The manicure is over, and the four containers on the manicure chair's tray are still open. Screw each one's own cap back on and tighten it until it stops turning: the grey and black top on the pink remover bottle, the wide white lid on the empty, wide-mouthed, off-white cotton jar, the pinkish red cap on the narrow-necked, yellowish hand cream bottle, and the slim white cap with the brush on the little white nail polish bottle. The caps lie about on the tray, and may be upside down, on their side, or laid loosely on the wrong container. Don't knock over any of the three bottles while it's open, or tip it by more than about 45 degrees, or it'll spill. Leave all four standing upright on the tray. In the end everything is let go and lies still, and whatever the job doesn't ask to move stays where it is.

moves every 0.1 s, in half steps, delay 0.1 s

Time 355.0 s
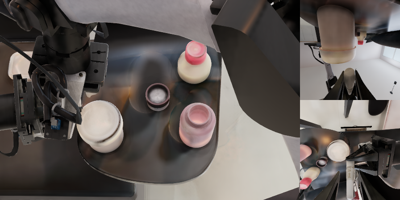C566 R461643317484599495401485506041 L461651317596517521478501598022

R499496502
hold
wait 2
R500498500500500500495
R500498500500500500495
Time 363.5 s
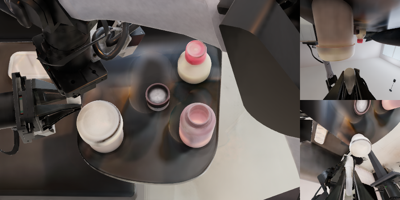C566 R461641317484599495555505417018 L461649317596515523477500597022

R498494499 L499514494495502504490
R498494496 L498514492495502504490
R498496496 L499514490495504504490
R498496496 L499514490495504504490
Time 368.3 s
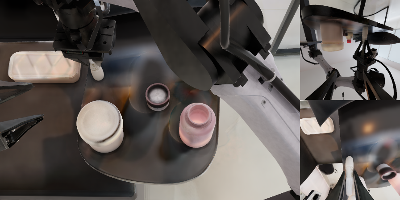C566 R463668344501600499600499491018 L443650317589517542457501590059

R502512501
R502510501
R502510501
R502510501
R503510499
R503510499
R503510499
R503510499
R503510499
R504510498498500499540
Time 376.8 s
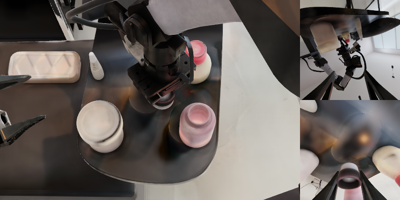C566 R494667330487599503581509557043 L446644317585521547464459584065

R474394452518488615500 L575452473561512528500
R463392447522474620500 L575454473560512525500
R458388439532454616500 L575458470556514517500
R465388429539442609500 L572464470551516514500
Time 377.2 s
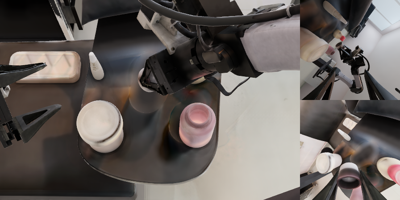C566 R490653330436574520566539565043 L455634316584517552482419556065

R470398421546428594500 L566474472544516510500
R476408415551420583500 L563480472542516506500
R480412418556416568500 L555490474529516502500
R487418420557418552500 L547502476516516498500
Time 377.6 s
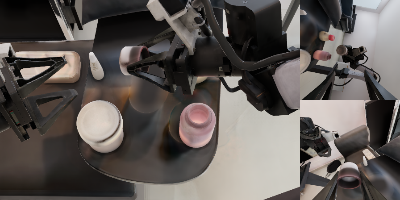C566 R484634326403523513520532593043 L464624314586506550498401515065

R497434424548428536500 L537508484511512498500
R504448431540436526500 L529502488511510498500
R508472448523456515500 L523512491498506496500
R509486465510474507500 L516522494486504496500
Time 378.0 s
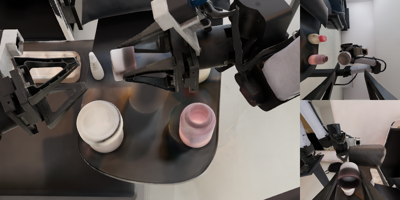C566 R482623318401502483483505598043 L468619313589499545501400496065

R507496478502486501500 L512526493484502495500
R506494487502492501500 L510522495489502498500
R504494491 L510522495489502498500
R504494493 L510522495489502498500
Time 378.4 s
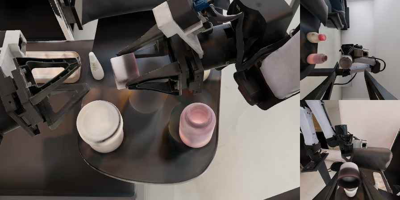C566 R482623315403501476476502597043 L469620312590500545500400499065

R502494497 L508516495
R501494498 L504514498
R501494498 L502510501
R500494500 L501506503
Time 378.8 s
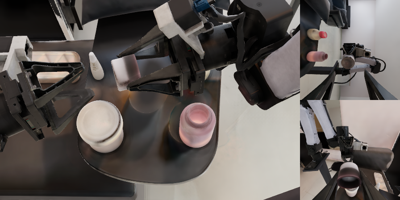C566 R483622315403501474474502597043 L470622312590500543499400502065

R500496500
R500496500
hold
hold
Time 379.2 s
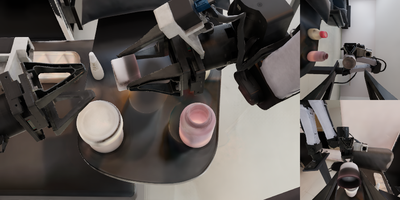C566 R483622315403501474474502597043 L470622311590501543500400502065

hold
hold
hold
L511502509500506500500
L522504517500512500500
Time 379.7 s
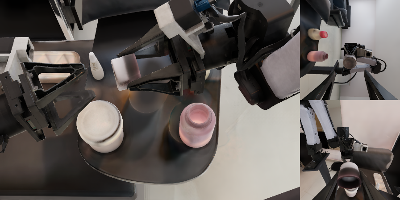C566 R483622315403501474474501597043 L471623311590501543499400503065

L539500521503518499500
L547492523507522500500
L547488519506520502500
L544486517504518501500
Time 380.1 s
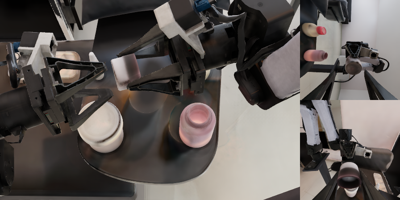C566 R483622315403501474474501597043 L477625313594501534500400504065

L535484516507514500500
L528486516507512500500
L514486511504506501500
L506484506
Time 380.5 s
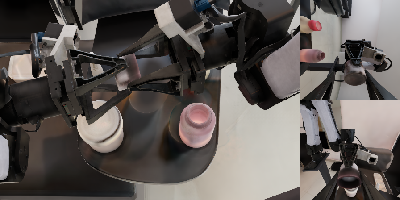C566 R483622315403501474474501597043 L484625314597501526500400505065

L499484504507500500500
L499482504507500500500
L499484504506502499500
L499484504
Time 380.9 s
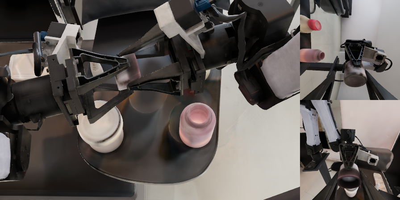C566 R483622315403501474474501597043 L484625314597501526500400505065

L499486504
L499488504
L499490504
L499490504
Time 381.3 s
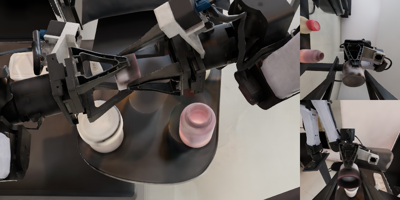C566 R483622315403501474474501597043 L484624315597501526500400503065

L499492502
hold
hold
L500498500502500501495
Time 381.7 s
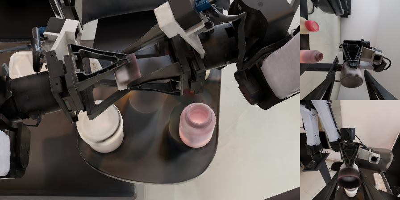C566 R483622315403501474474501597043 L484623315597500525499400503065

L500498500502500501495
L500498500502500501492
L500496500504500501492
L500496500504500501492
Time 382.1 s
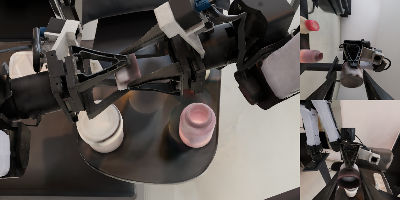C566 R483622315403501474474501597043 L484624315597500525499400504054

L500496500504500501492
L500498500502500501492
L498500499502498501492
L499502497500498500492
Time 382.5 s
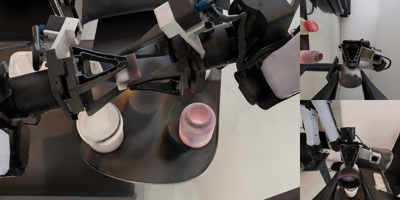C566 R483622315403501474474501597043 L484623315597500525500400502045

L499504497498500499492
L499504497497498501495
L499506497496498499495
L499506497497498501506
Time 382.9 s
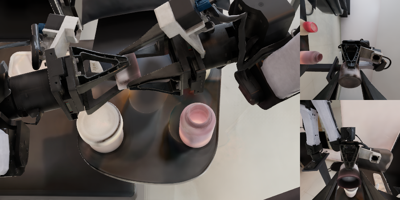C566 R483622315403500474474501597043 L484622315597500525500400501043

L499506497
L499506497
L499506497
L499506497
L501506498
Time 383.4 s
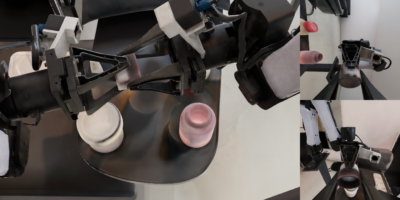C566 R483622315403501474474501597043 L484622315597500525500400501043

L501504498
L500504500
L500504500
hold
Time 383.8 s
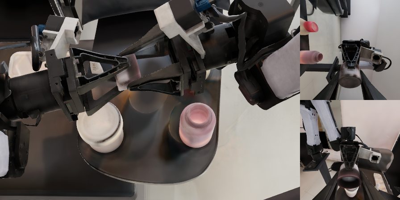C566 R483622314403501474474501597043 L484622315597500525500400502043

hold
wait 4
R500500500500500500517
R500500500500500500517
R500500500500500500510
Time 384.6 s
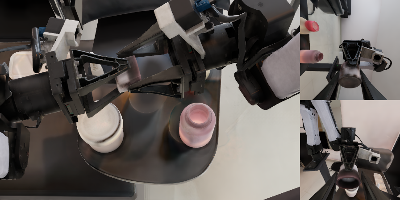C566 R483622314403501474474501597055 L484624315597501525500400503043

L499492504
L499492504
L499492504
R523500501500510500500 L499494504
R547500502498518499500 L499494504
R577498510495536497500 L499494504
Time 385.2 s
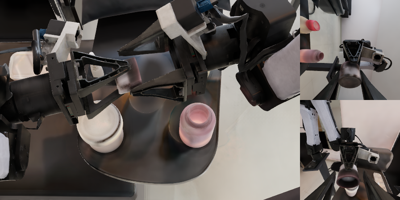C566 R484622315403501476476502597060 L484624314597501525500400503043

R591492518495548497500 L499494504
R590490523486562493500 L501510513495488504500
R582492527476572489500 L500526522490474508500
R569488533473570487500 L503538543490462522500
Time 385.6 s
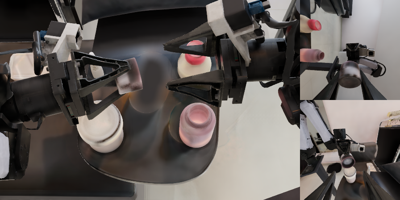C566 R499622317400504503504515599060 L484626315596503527500400509043

R561486542472566484500 L503540557494454534500
R559496538465562480500 L503564569492458559500
R559494534465562477500 L498582584489464579500
R569488533462564466500 L493594584492482600500
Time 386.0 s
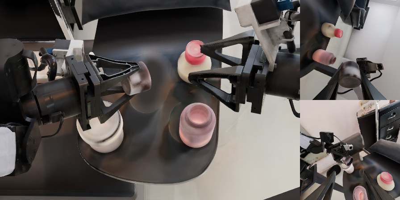C566 R509624319408521533539538584060 L486639321587529540515408535043

R578490534451566458500 L489598583492500614500
R589500536440562442500 L484608576490524622500
R599512536432558432500 L480612568485540626500
R605520533430548421500 L475600560485556619500
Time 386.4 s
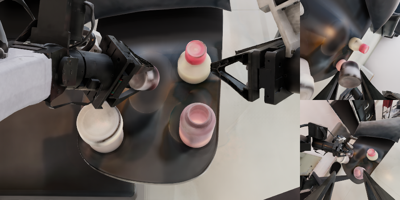C566 R520624319429557542570551549060 L487656330557578525562439550043

R610520526433536413500 L473588556486568610500
R604512520442520412500 L471580541488564588500
R597508516450510415500 L470576528489556569500
R583502511463500426500 L471562512495536544500
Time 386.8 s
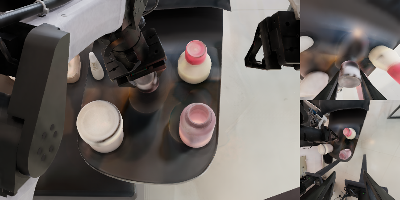C566 R535628320468593515594530516060 L486671336515599499595486530043

R573498512470496435500 L478548507500522526500
R550496511485496457500 L487522506503512514500
R530496510495498475500 L495508511503508507500
R513494506500498488500 L496508509504506505500
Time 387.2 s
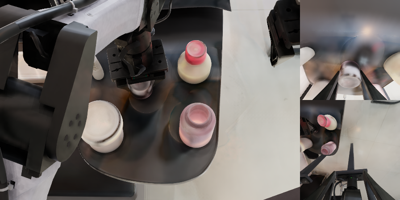C566 R544629321496600499599504515060 L484677337502600496598499519043

R505494503500498493500 L498508506502504504500
R501494503 L497508501
R499494502 L497508498
R499496502 L497508498
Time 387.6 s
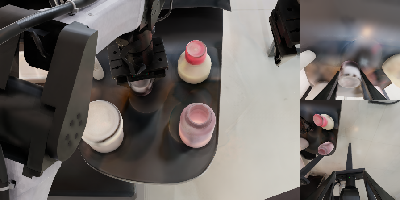C566 R545628322499600499599501515060 L484677339501600498598499519043

L497508498
L497508498
L497508498
L498508496
